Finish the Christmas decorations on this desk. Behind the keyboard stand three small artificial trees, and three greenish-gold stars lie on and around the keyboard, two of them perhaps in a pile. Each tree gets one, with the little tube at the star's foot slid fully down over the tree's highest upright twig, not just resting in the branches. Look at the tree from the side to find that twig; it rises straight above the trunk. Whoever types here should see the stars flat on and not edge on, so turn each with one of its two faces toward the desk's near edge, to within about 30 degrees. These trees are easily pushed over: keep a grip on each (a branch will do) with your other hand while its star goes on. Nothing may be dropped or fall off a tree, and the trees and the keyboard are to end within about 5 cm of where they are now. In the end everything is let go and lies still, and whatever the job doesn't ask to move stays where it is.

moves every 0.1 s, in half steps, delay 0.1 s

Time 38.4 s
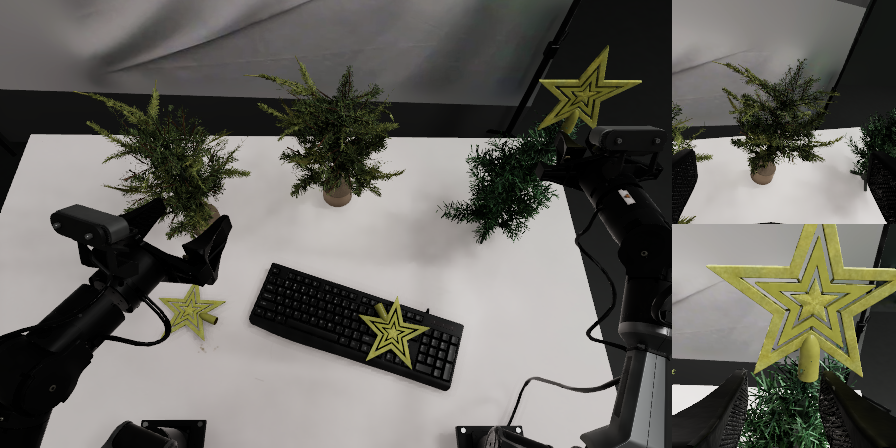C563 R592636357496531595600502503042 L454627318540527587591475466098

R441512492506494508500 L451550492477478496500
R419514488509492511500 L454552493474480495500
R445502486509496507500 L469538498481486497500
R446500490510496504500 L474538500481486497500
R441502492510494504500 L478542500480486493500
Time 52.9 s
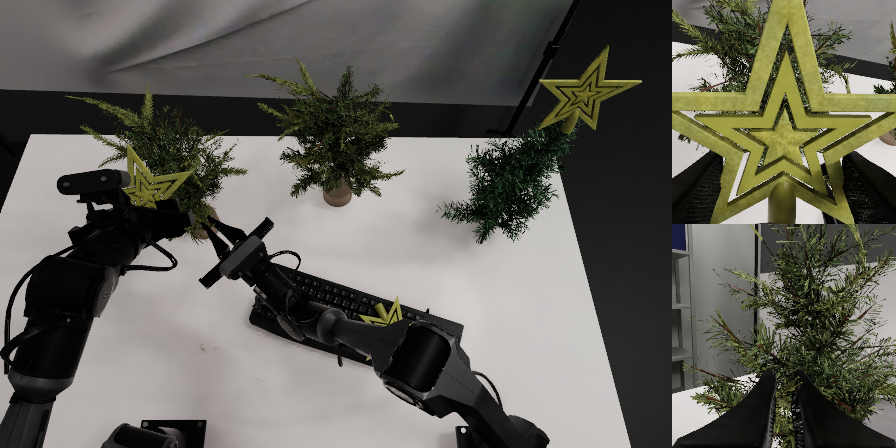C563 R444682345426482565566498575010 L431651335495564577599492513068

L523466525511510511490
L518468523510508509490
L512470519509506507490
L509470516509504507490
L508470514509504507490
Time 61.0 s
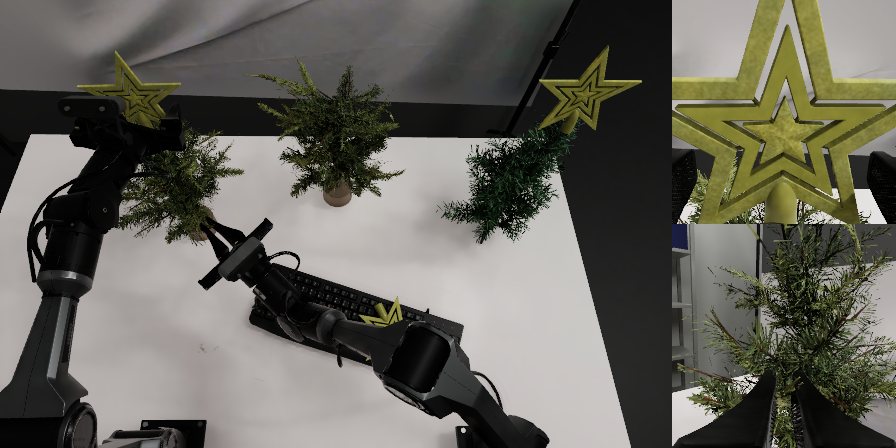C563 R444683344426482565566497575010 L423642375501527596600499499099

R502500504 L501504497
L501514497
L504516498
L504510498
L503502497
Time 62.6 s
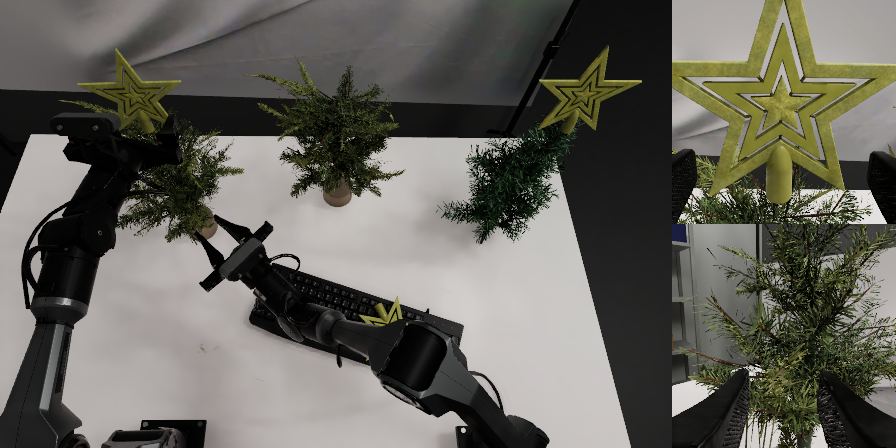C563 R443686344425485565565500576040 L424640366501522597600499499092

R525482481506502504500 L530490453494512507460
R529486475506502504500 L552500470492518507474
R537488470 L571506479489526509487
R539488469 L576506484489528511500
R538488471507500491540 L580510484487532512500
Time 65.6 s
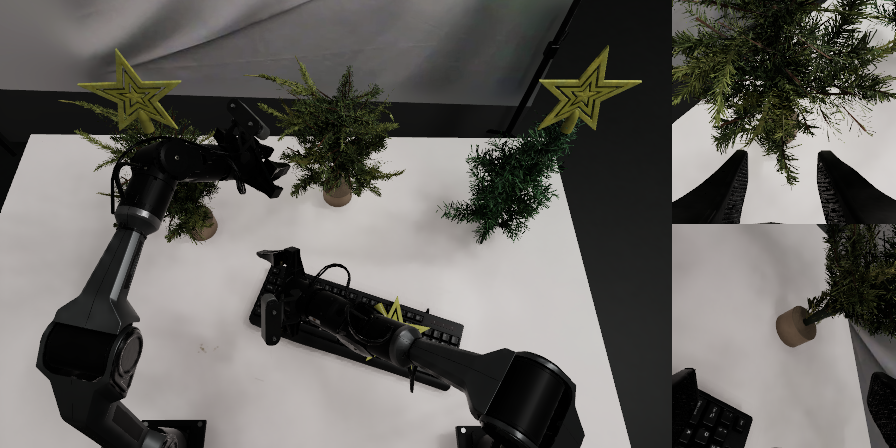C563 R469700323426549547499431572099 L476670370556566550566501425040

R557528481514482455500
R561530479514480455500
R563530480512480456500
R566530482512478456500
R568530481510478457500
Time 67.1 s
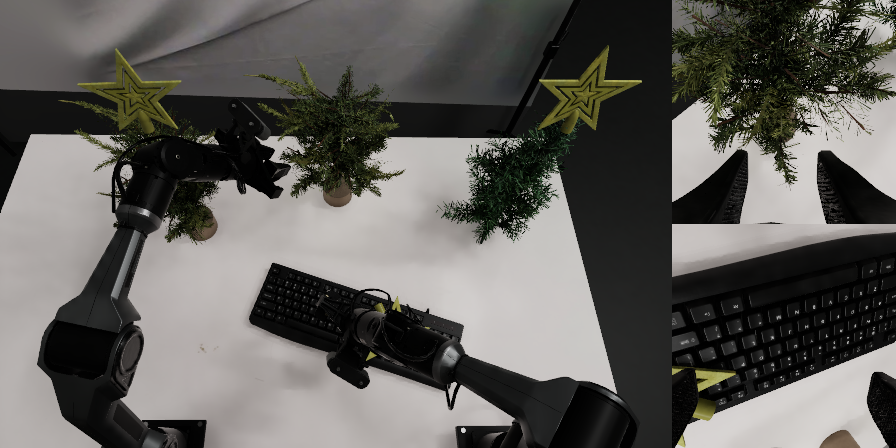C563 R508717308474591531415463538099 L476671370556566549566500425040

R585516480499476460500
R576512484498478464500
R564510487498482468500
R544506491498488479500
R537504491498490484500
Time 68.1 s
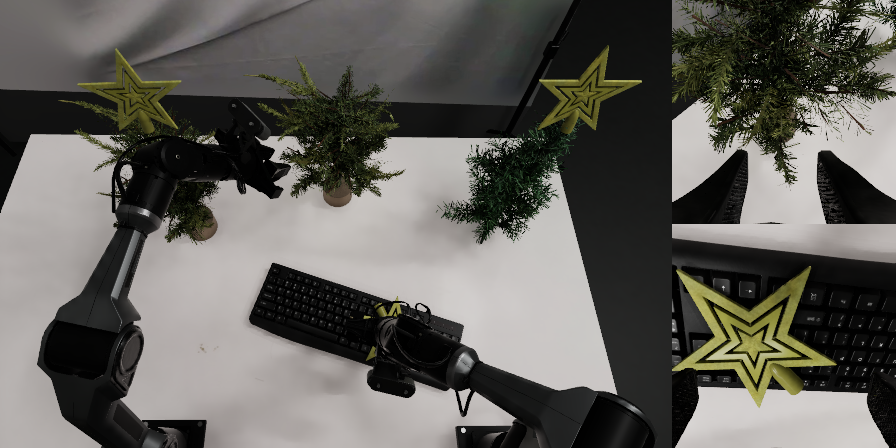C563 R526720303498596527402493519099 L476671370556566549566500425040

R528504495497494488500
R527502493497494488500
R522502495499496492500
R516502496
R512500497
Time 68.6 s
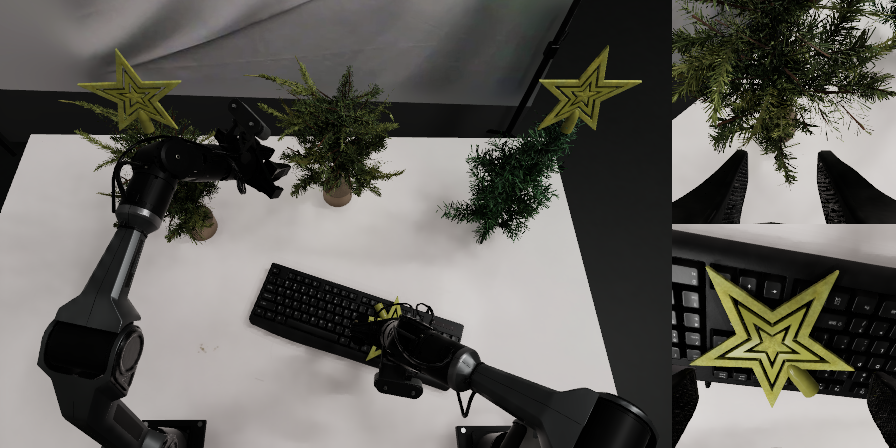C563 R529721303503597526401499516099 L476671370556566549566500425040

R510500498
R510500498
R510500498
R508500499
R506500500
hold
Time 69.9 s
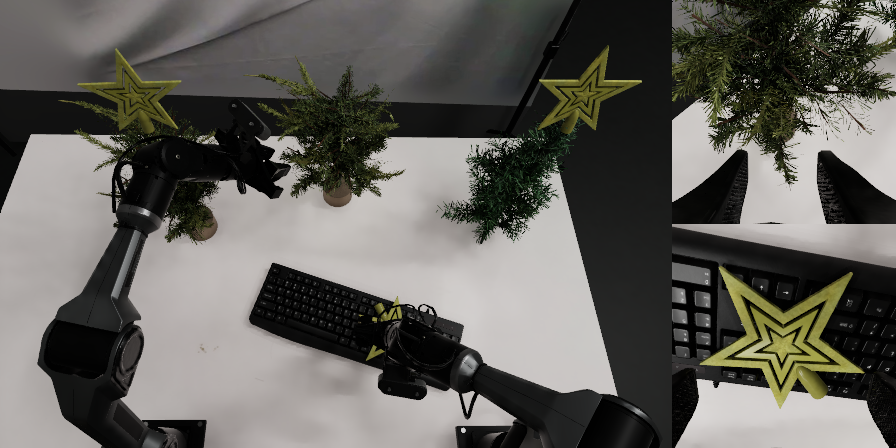C563 R531722302505597526401501515099 L476671370556567549566500425040

R497560508 L524526522
R496548506 L523518519
R493540505 L527516517
R493534505 L527516519
R495528504 L524512516
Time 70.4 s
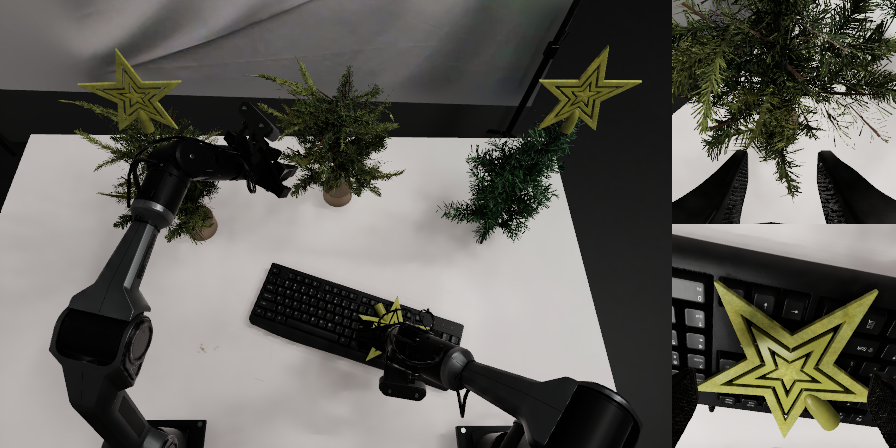C563 R532730303505596526401501515099 L479677374556567549566500425040

R495524504 L521514515
R495522504 L519512514
R494522502 L519510514
R496520502 L520508511
R496516502 L516504508
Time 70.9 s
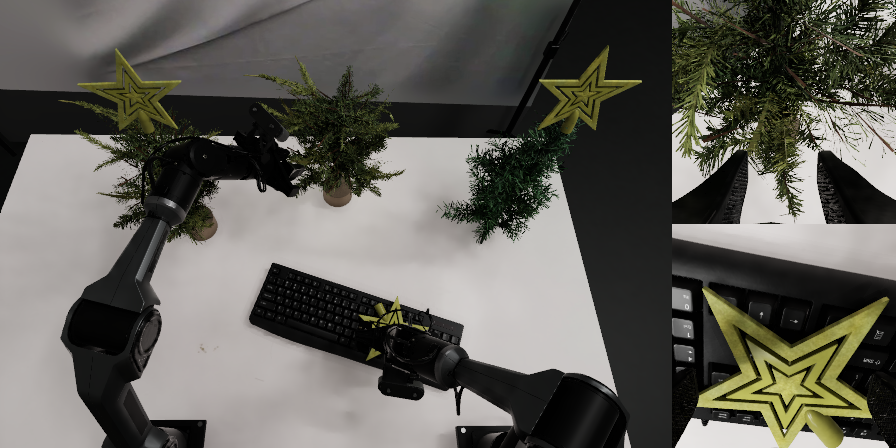C563 R532734303505596526401501515099 L482680376556567549566500425040

R496516502 L511498506
R496520502 L508496503
R496524502 L505496502
R496520502 L505496502
R496514500 L507496501502498499460
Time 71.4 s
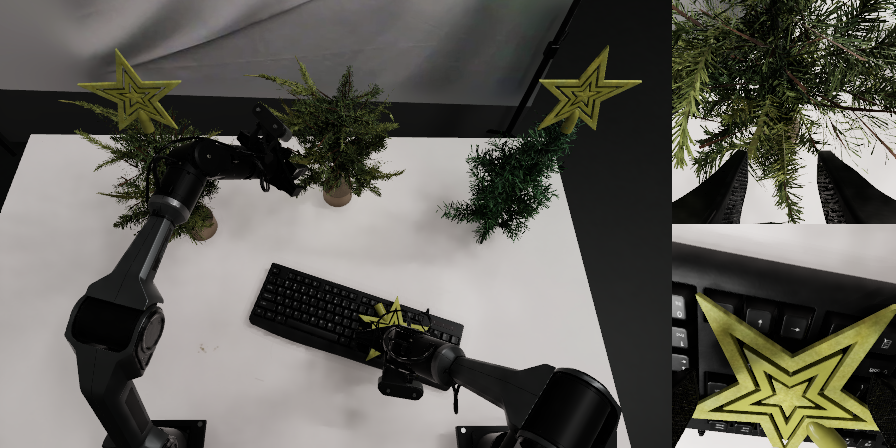C563 R532736304505596526401501515099 L483681377556567549566500425040

R496510500 L504496500502498499460
R496508500 L504498500502498499475
R496508500 L500500500500500500494
R496508500 L501500497500500500494
R497506499 L499500498500500500495
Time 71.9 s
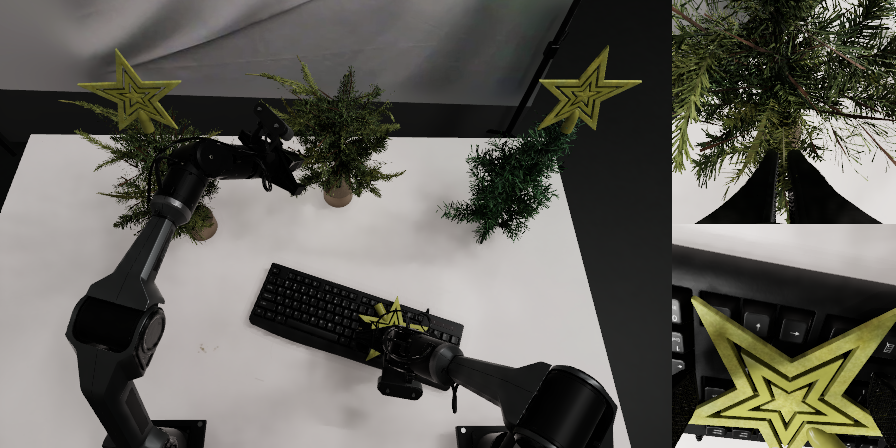C563 R532737304505596526401501515099 L484681377556566550566500425005

hold
hold
hold
hold
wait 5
R498500501500498500460
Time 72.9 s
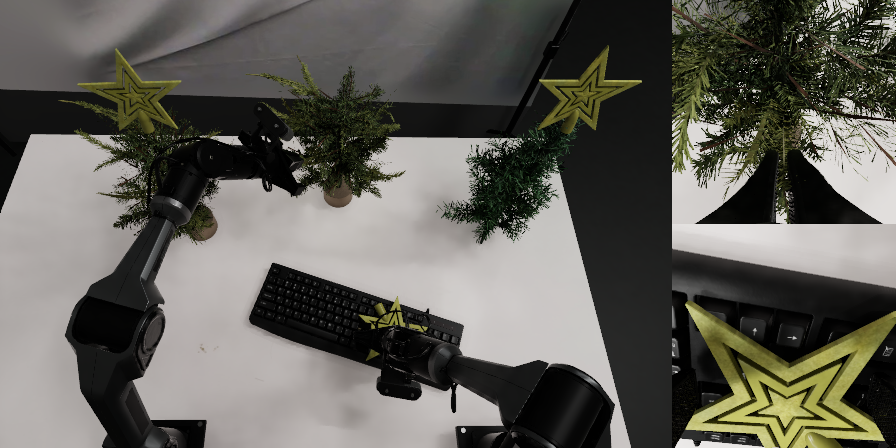C563 R532738304504597526401500516099 L484681377556566550566500425005

R500500500500498500460
R500500500500498500460
R500500500500500500460
R500500500500500500460
R500500500500500500460
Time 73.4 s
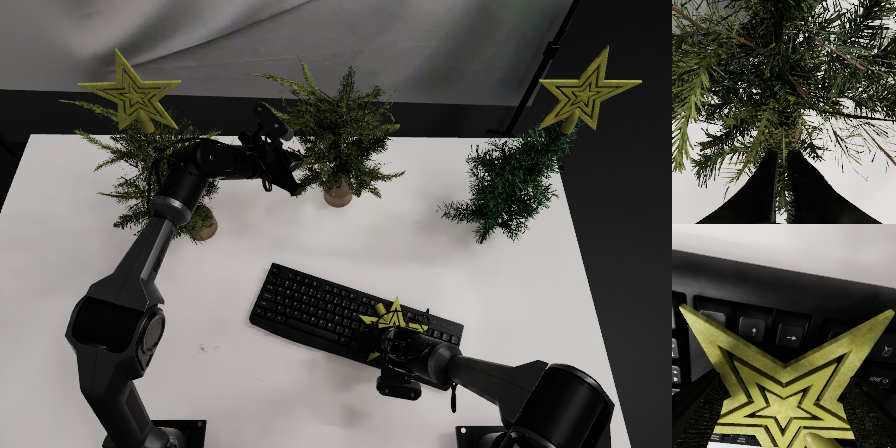C563 R532738304504597526401500515070 L484681377556566550566500425005

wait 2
R501484502
R500470504
R496446506501506502490
R489428511502512506490
R489442509503510507490
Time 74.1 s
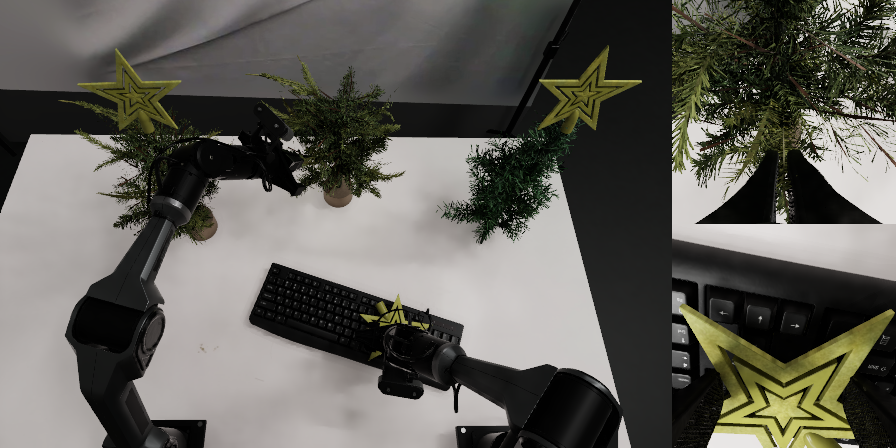C563 R532734304505597526401501516070 L484681377556566550566500425005

R492464506502506506490
R495482504
R493486505
R493486505
R493486505
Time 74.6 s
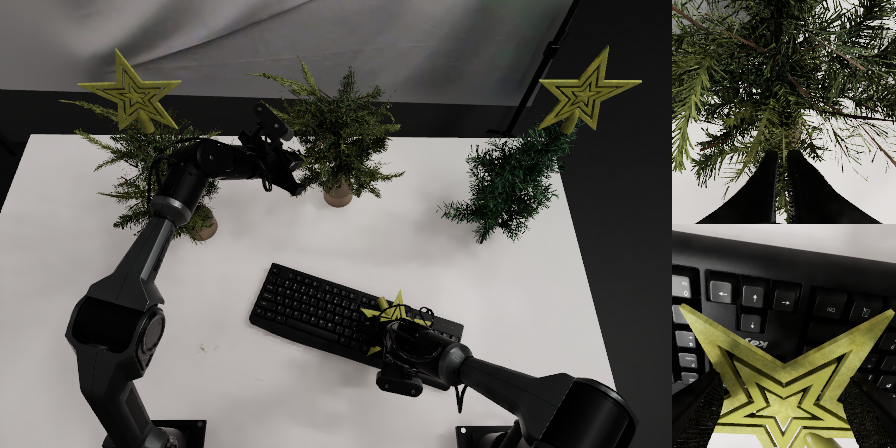C563 R532730304504596526402499519070 L484681377556566550566500425005

R495488504
R496492502
R498496501
hold
hold
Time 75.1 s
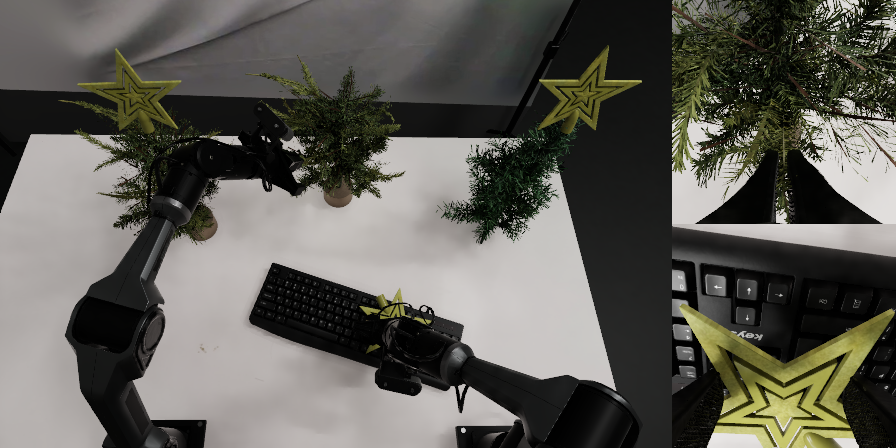C563 R531728305503596527402498520070 L484681377556566550566500425005

R490480508501512508490
R483462518502526516490
R479454524503538523490
R478458526504542524490
R481462527504544524490
R482464529504544524490
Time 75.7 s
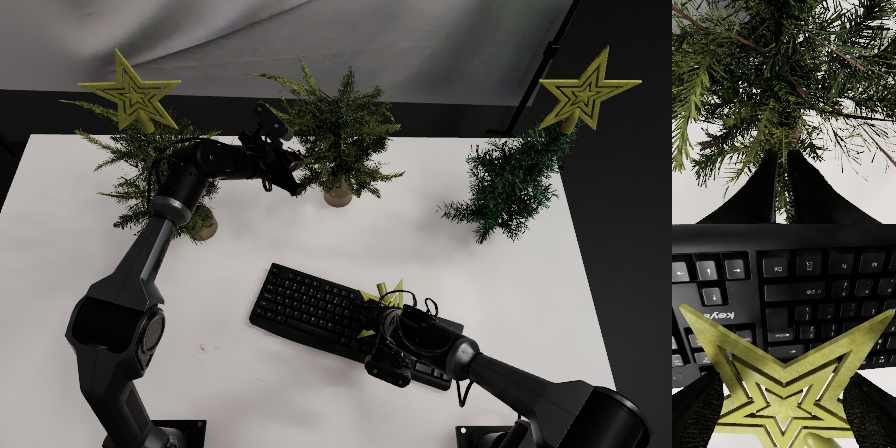C563 R527721309497596529408486537070 L484681377556566550566500425005

R482462529502544527490
R481462532502544527490
R481460532502542527490
R481460532502542527490
R482458531502542527490
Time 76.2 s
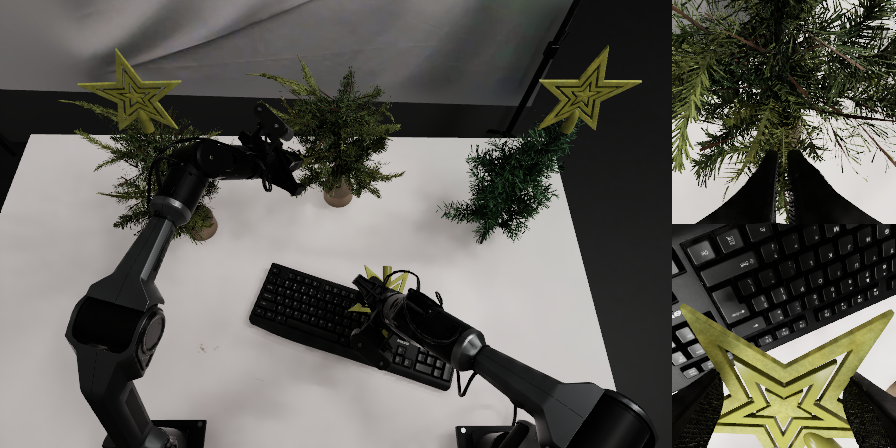C563 R524713316490594533426471561070 L484681377556566550566500425005

R482458531501544530490
R485456532501544530490
R485454532501542530490
R485454532501542530490
R485452532501542530490
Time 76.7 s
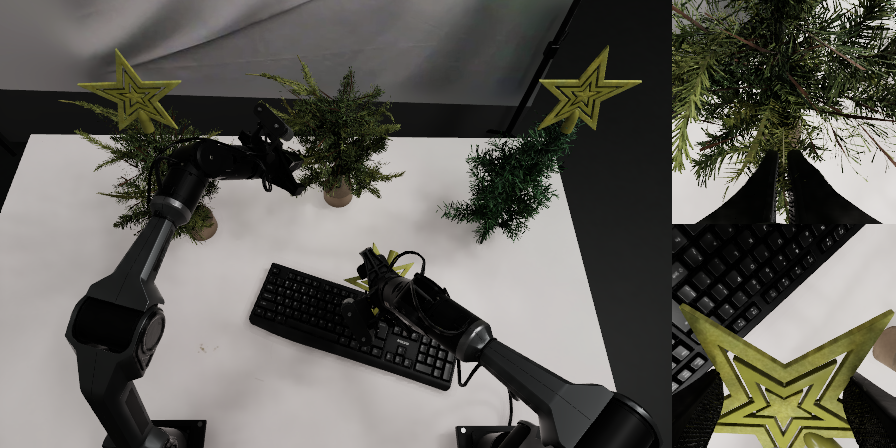C563 R521704322483591538453458578070 L484681377556566550566500425005

R487452531500542530490
R487452531500542532490
R490450532500542532490
R490450532500542532490
R490448532500540532490
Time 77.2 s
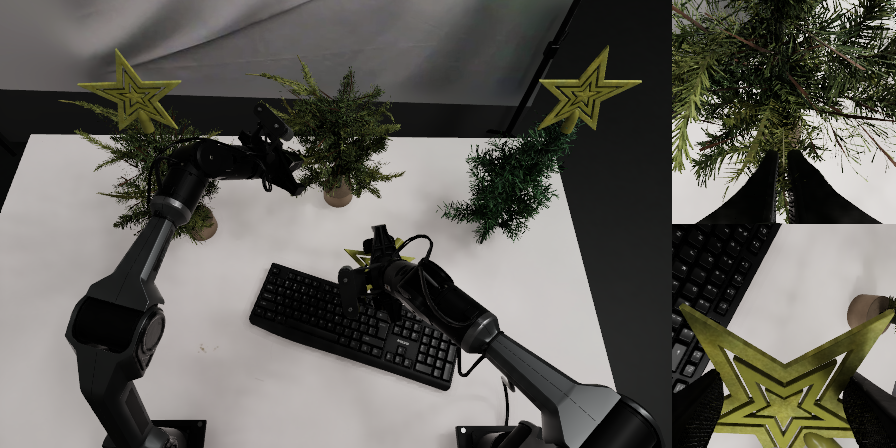C563 R519695329478587544485452586070 L484681377556566550566500425005

R491448532498540533490
R491448532499540535490
R491448532499540535490
R493448531499538535490
R494446533499538535490
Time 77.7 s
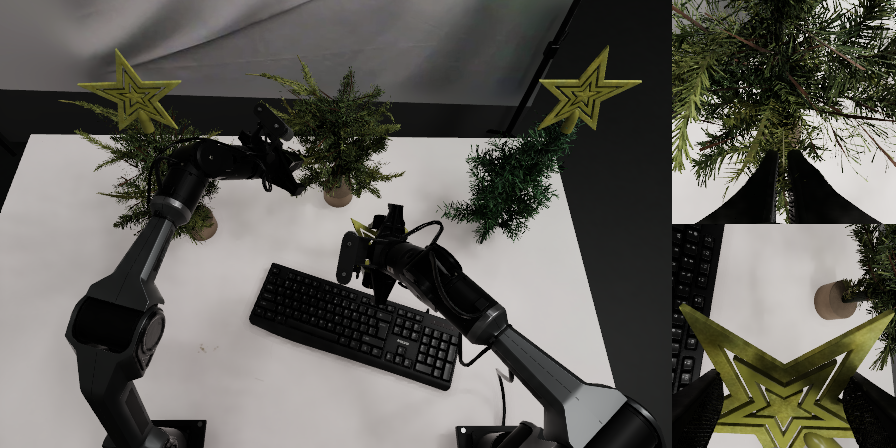C563 R518685335473581551519453586070 L484681377556566550566500425005

R494448533497538536490
R496448532497538536490
R496450532497538536490
R496452532497538534490
R497454534496536536490
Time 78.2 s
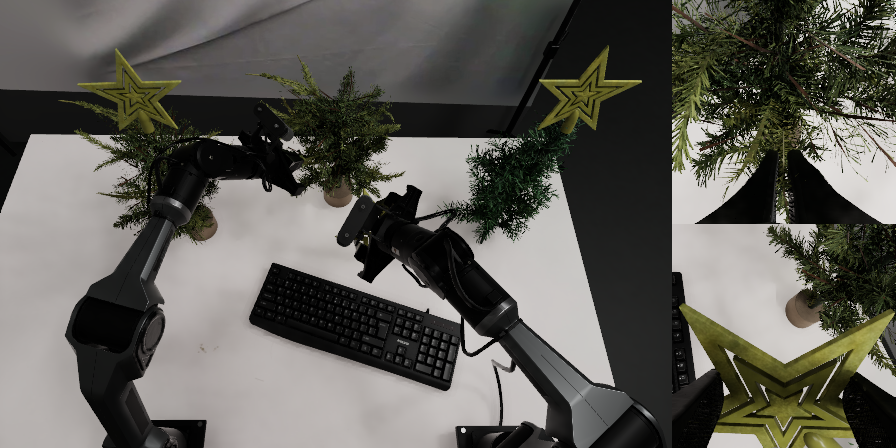C563 R518674340468575558551462577070 L484681377556566550566500425005

R499456535496536536490
R501458534496536536490
R498458533496536536490
R499458535496536536490
R501458534496534536490
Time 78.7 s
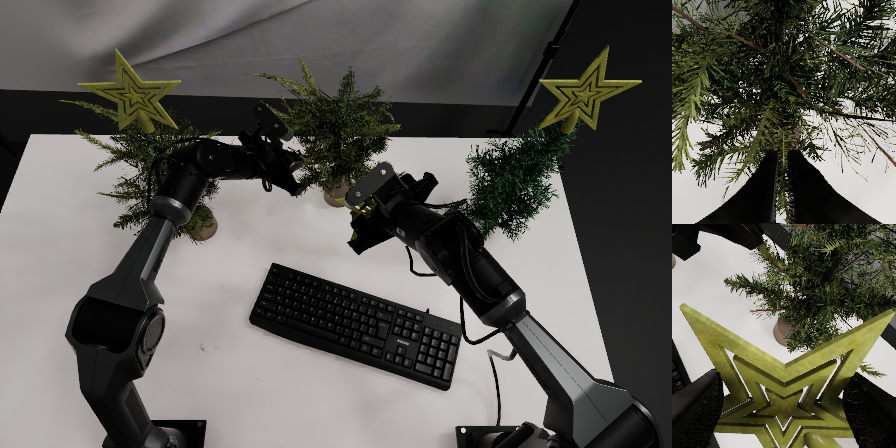C563 R518664346466568565576479562070 L484681377556566550566500425005

R504458535496534536490
R504458535496534536490
R504458535496534538490
R504458535496532538490
R506460536498532538490
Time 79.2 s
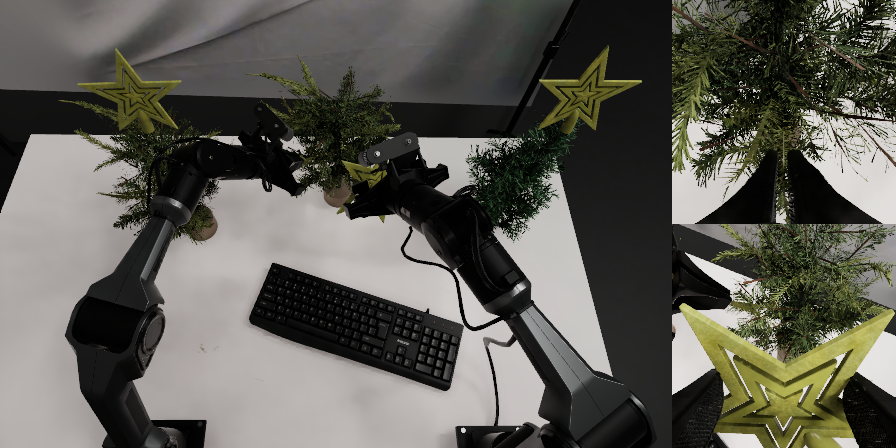C563 R519654352466562571591502542070 L484681377556566550566500425005

R508460536498532538490
R509462537496532538490
R510460539498532538490
R511462539498532538490
R511462539498530538490
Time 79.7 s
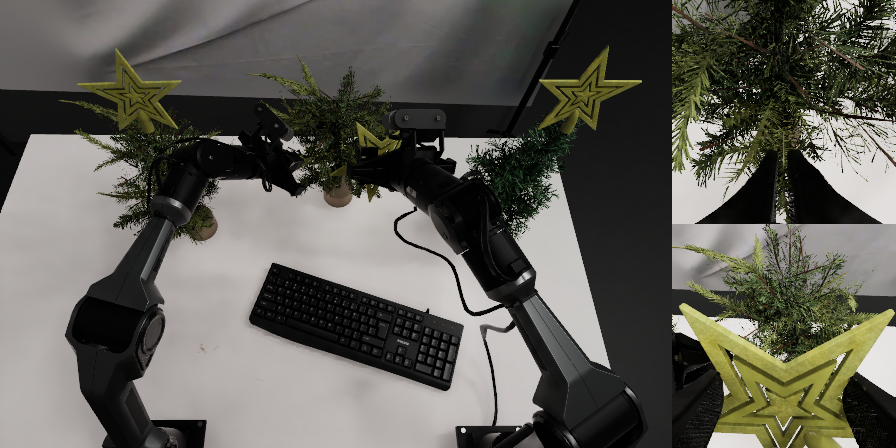C563 R520646358467555577594527520070 L484681377556566550566500425005

R514464540498530538490
R515464541498530538490
R510478530500520526490
R506492519501512513490
R503500512
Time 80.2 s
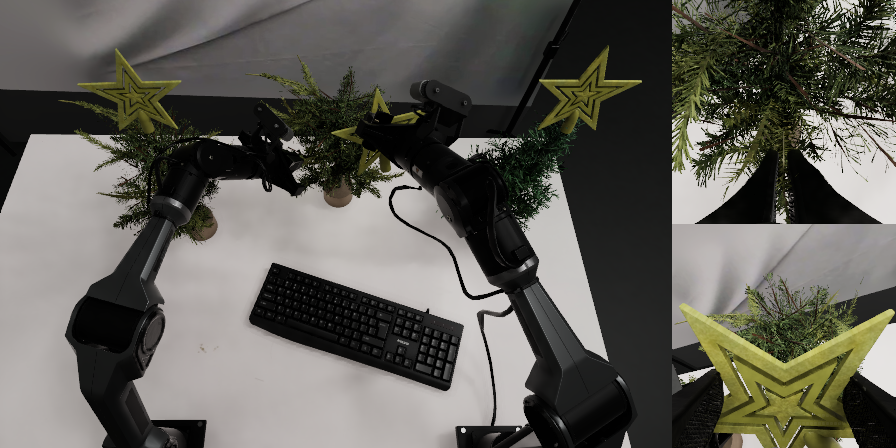C563 R522639363470549582587550502070 L484681377556566550566500425005

R500500511
R497502510
R497502510
R497500510
R496498506
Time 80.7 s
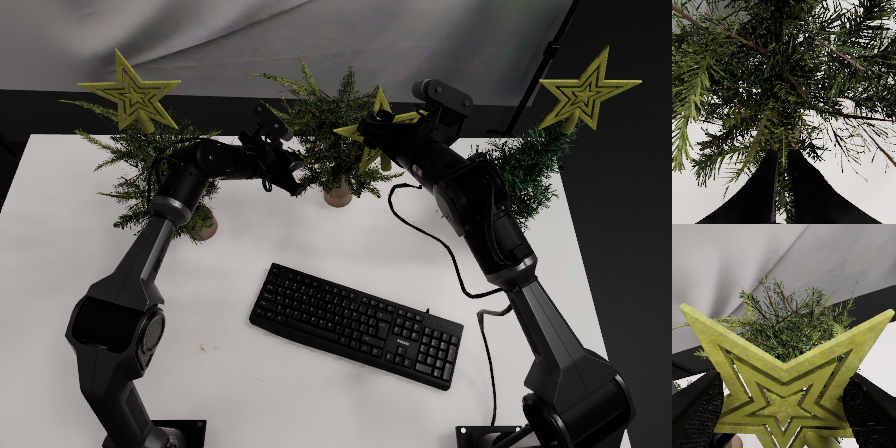C563 R523640364471549582587550501070 L484681377556566550566500425005

R497496503
R498496501
hold
hold
hold
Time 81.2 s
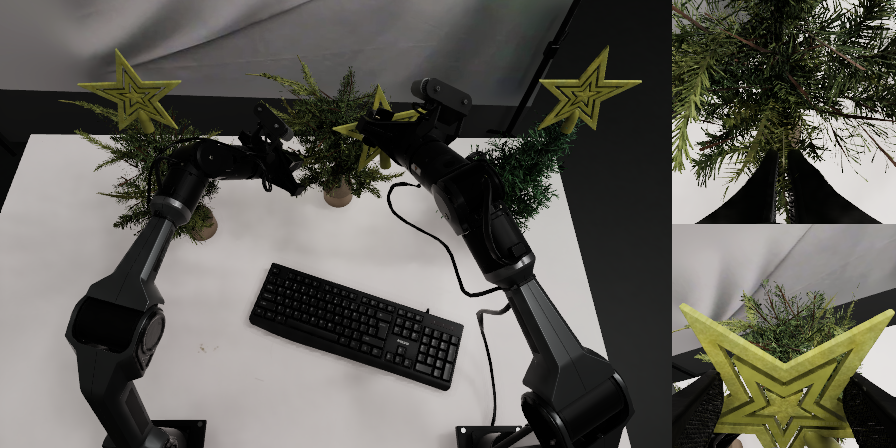C563 R523639365471548583587550501070 L484681377556566550566500425005

R493472514510502503490
R485444528518504506490
R478428541525506509490
R473426546528506510490
R468436554528506510490
R466444559526508511490
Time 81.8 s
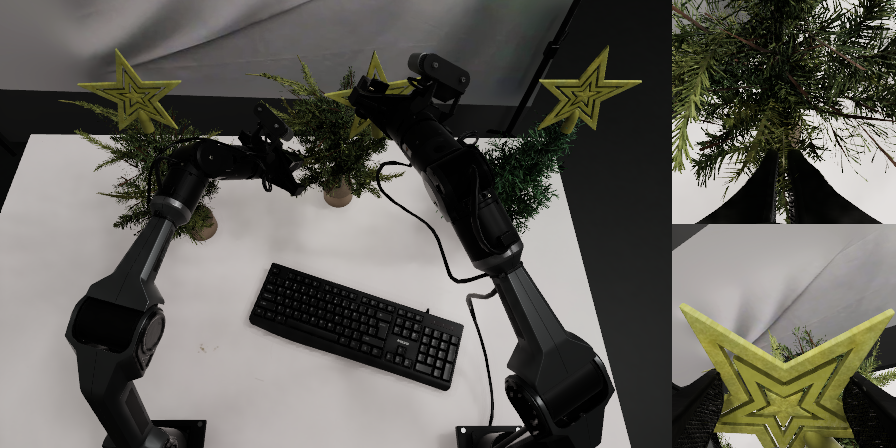C563 R519627372472534590584554506070 L484681377556566550566500425005

R463458567527508513490
R462468572527508513490
R473482550518506508490
R480490541516506507490
R482490540516506507490
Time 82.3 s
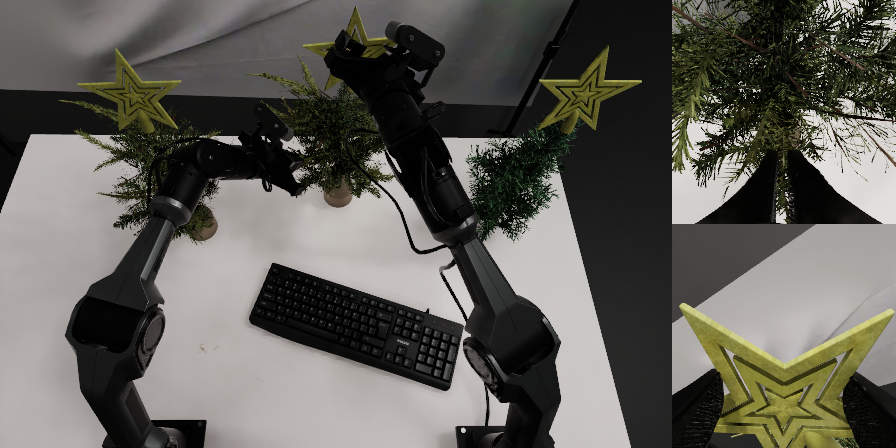C563 R511621386475516595580558512070 L484681377556566550566500425005

R483490542518504506490
R484498541519504503490
R488510529512502502490
R492514518509502501490
R497522508
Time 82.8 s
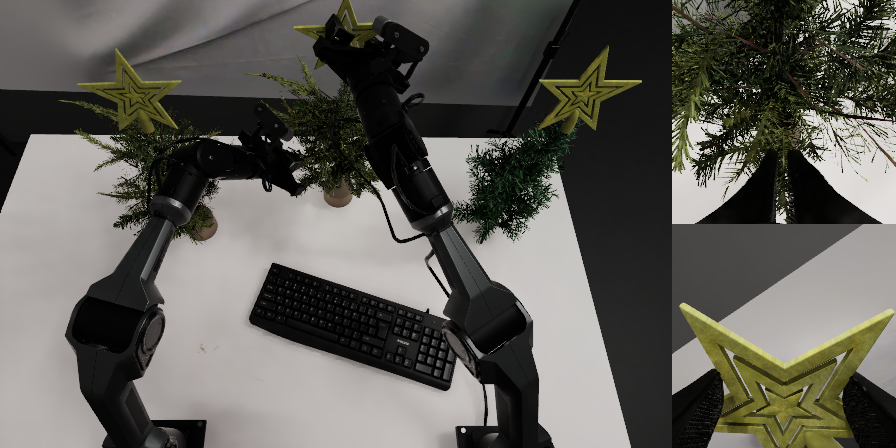C563 R508620393477504597579560516070 L484681377556566550566500425005

R499528503
R501526497
R502518495
R504516494
R505524496
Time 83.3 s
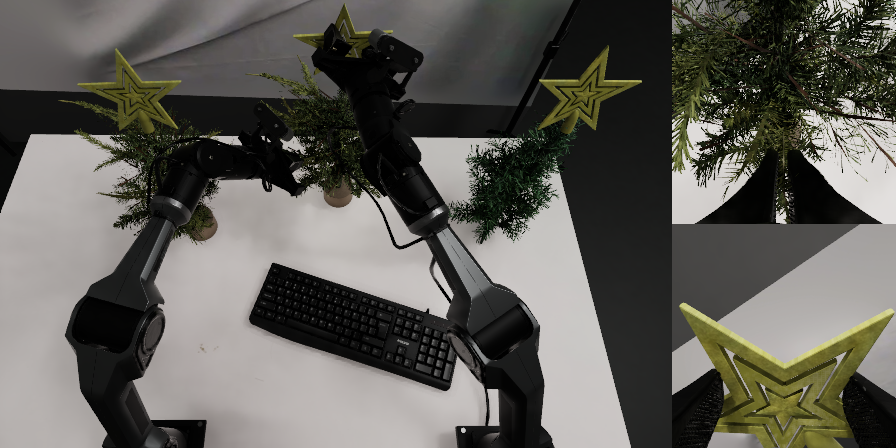C563 R507625395477502597579559517070 L484681377556566550566500425005

R504532498496500500490
R503540503491500499490
R503534503491502499490
R505526502491502499490
R506524504488502498490
